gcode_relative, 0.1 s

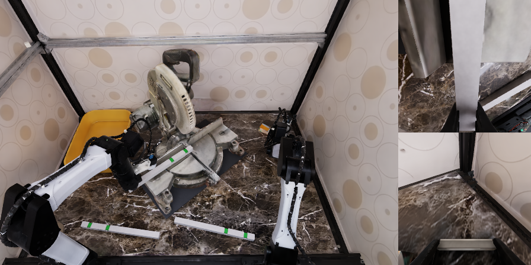R 582 -484 13, 75 -48 -46, -54 -84 2, 65. L 254 182 128, 2 -1 -100, -77 -63 -1, 20. Camera -129 -65 882, 64 0 -77, -1 -100 -1

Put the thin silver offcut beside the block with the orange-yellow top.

T1 G91 G1 X0.0 Y0.1 Z-0.7 A-0.1 B-0.1 C0.2 S24.6
T2 G91 G1 X0.7 Y-0.3 Z-0.7 A0.0 B0.0 C0.0 S0.0
